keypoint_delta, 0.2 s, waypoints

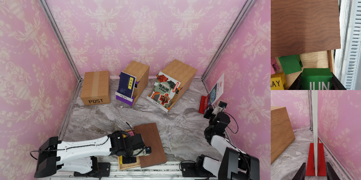R 505 720 446, 41 19 89, 91 1 -41, 32. L -13 792 177, 25 97 1, 6 0 -100, 46. Camera 885, 0 77 63, 100 0 0

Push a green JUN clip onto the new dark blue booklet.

R498498500495499503504498500 L500495502504498547509498456
